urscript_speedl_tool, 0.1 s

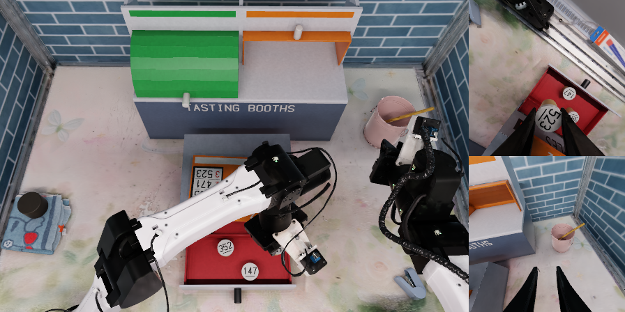R 312 642 347, 11 42 90, 98 9 -16, 28. L 82 722 168, 14 95 -29, -81 -6 -58, 36. Camera 867, -1 89 45, 100 1 0

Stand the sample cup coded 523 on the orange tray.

speedl(in_tool([-0.012, 0.034, 0.080, -0.51, 0.24, 0.42]), a=5) # right
rq_move(180) # right
speedl(in_tool([-0.013, -0.045, -0.085, 0.29, 0.03, -0.68]), a=5) # left
rq_move(171) # left
